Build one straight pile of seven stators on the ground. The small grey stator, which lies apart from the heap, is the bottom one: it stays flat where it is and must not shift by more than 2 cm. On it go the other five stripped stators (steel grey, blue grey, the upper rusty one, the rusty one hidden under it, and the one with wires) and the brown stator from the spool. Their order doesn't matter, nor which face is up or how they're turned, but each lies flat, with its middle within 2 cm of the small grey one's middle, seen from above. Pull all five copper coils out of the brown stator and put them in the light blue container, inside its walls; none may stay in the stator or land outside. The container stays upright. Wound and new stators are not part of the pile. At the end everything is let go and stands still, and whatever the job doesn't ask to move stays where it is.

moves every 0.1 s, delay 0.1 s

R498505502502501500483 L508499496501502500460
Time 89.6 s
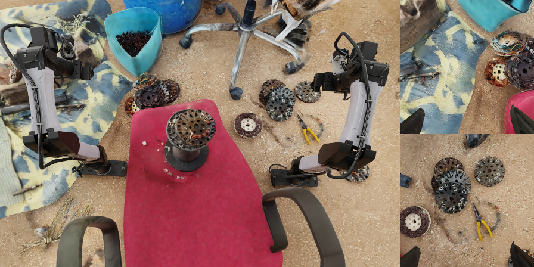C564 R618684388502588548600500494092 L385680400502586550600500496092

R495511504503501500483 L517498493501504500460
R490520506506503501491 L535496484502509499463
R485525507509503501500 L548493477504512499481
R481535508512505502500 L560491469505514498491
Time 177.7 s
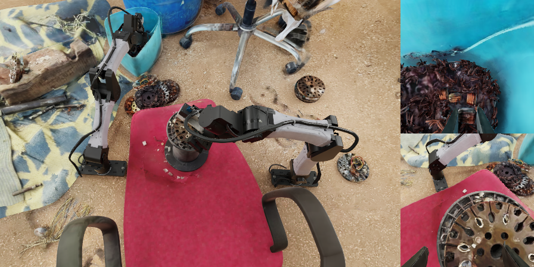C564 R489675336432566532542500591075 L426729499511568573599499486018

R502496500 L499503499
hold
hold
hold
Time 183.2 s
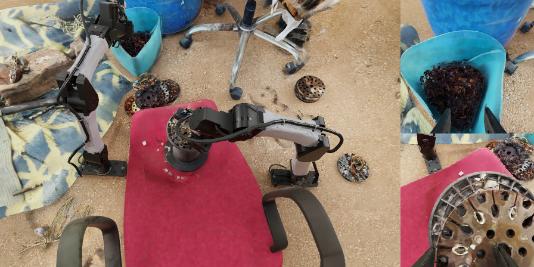C564 R491681335445578530543495590060 L420689474512556582599498487034

R497455504504500514490
R498456504505500514490
R498456504505500514490
R498456504505500514490
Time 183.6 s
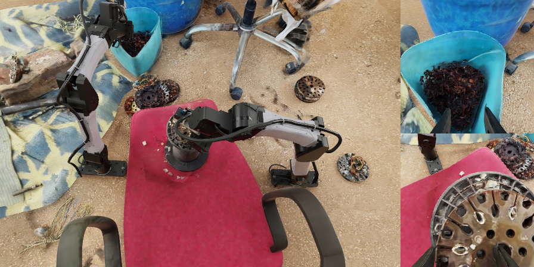C564 R491681335445579529543496590060 L420688474512556582599498487034

R498457505505500513490
R499461506506500512490
R500469507506501509490
R503481506505501505490
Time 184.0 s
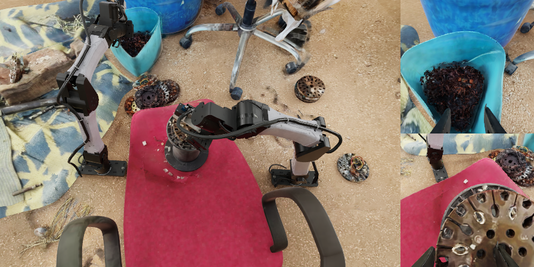C564 R489675334439574528542500591060 L420688474512556582599498487034

R505486505504501503490
R505490504503501502490
R505490502
R504491501
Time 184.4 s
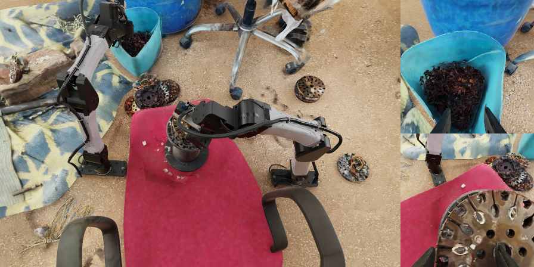C564 R489673336438572531543497590060 L420689475512556582599498487034

R504492500
R504494499
R502496499
hold
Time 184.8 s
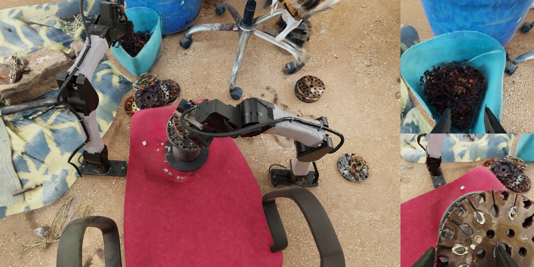C564 R490670336437570532543497590060 L420689475512556582599498487034

R499503499
R499504499
R499504499
R503504503499501499490
R507504507499502499490
R515504514499504499490
R522505519499506499490
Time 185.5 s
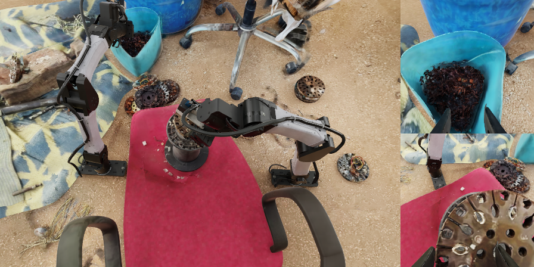C564 R491669336436570532543498590060 L420689475512556582599498487034

R529506529499509499490
R532507535499511499490
R537509540499512498490
R540511543499513498490
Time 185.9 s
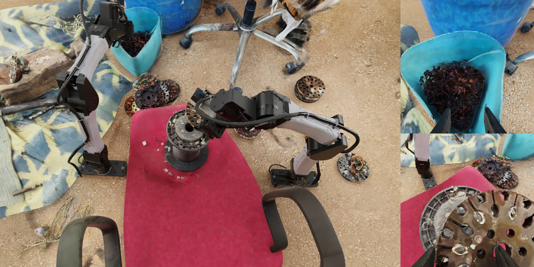C564 R501668345438569538551498586060 L420689475512556582599498487034

R543513544499514497490
R544515543498513497490
R543519541497512496490
R542524539497512496490
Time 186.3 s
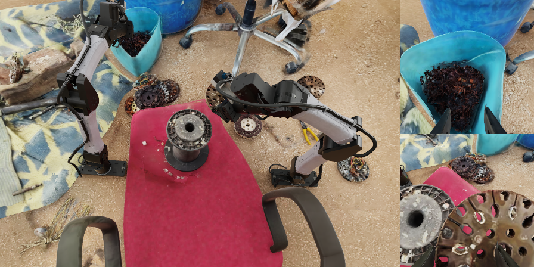C564 R516667360445568549565498576060 L420689475512556582599498487034

R541531535496511496490
R541536532495511496490
R542540530494511495490
R541542529493511495490
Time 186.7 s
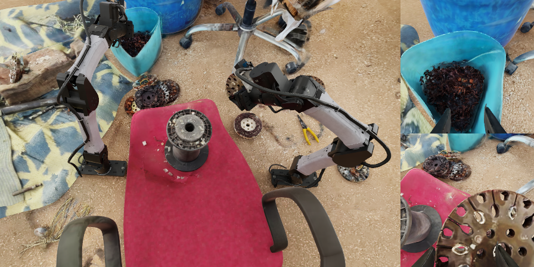C564 R533671373454568557577498564060 L420689475512556582599498487034

R541543529493510496490
R541543528493510496490
R541544528492510496490
R540544527492510497490
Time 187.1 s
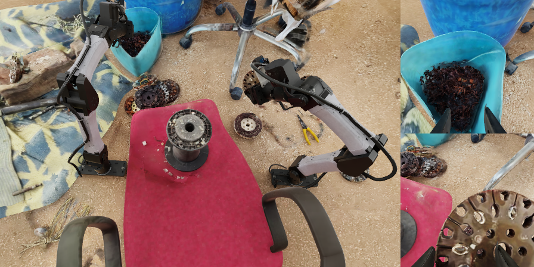C564 R550680383466571562587498549060 L420689475512556582599498487034

R540544528492509497490
R540544527492509498490
R540544526492509498490
R540544526492509499490
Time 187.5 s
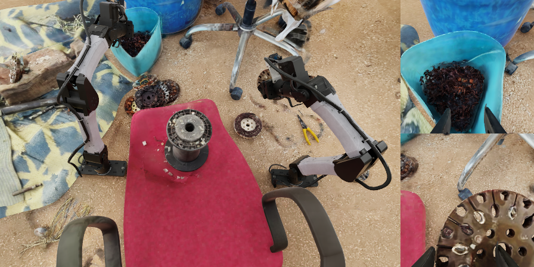C564 R566689394479573565594497534060 L420689475512556582599498487034

R541544526492509499490
R541545527491509500490
R541548528490509500490
R540553529489509500490
